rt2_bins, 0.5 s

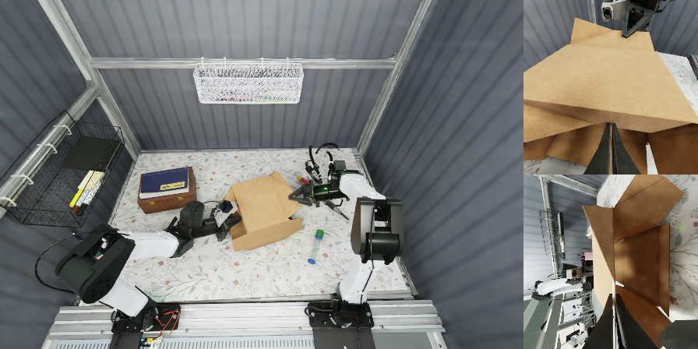R 353 -170 157, 11 91 -40, 13 -41 -90, 3. L 294 27 107, 42 -82 -38, -89 -45 -1, 0. Camera -128 -49 877, 64 -1 -77, -2 -100 0

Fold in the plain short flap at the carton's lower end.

0 128 127 128 128 128 128 255 79 163 113 141 137 111 255
